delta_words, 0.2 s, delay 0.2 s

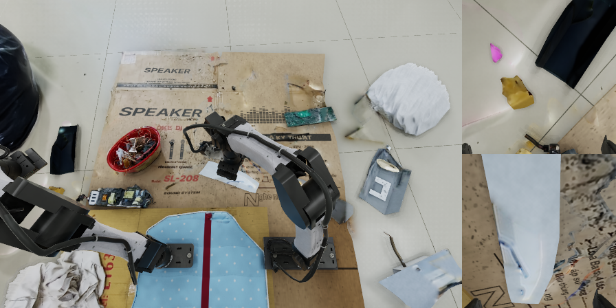R 3 756 280, 3 100 -1, 35 0 94, 78. L -614 658 227, -29 91 29, 70 0 71, 92. Camera 834, -1 92 40, 100 1 0

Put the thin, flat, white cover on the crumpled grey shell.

R left 13 up 7 away 2 tipleft 2 open 1 L right 0 tipaway 0 close 1
